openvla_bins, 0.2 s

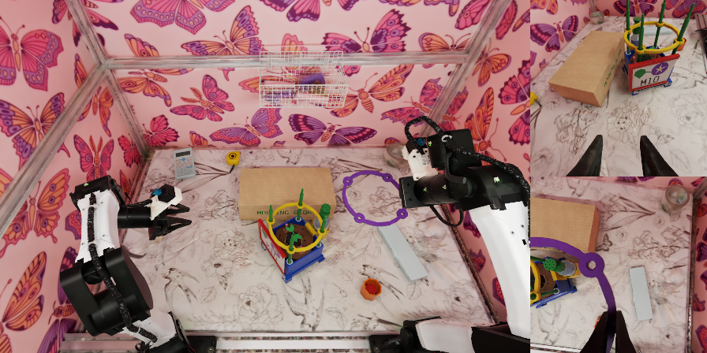R 335 39 691, -5 12 99, 99 -9 6, 8. L -208 104 755, 83 7 55, 29 79 -54, 35. Camera 880, -1 -64 -77

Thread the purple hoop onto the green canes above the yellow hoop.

90 119 134 131 113 111 0 128 128 128 129 128 128 94
